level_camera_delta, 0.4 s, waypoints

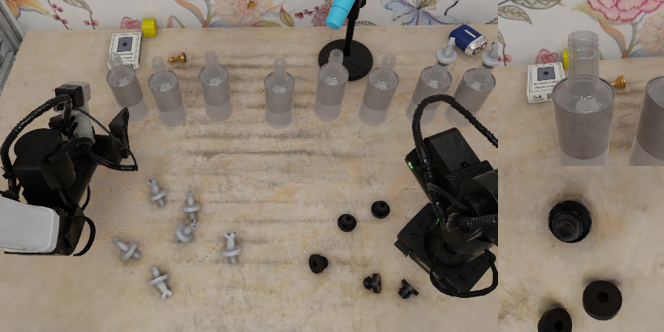R 218 625 217, -3 100 9, 68 9 -73, 45. L -271 596 479, 14 17 98, 99 1 -14, 70. Camera 705, -4 85 52, 100 4 0

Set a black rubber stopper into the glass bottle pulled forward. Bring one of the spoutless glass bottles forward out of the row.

R497495486491507496500 L501500501500500499501
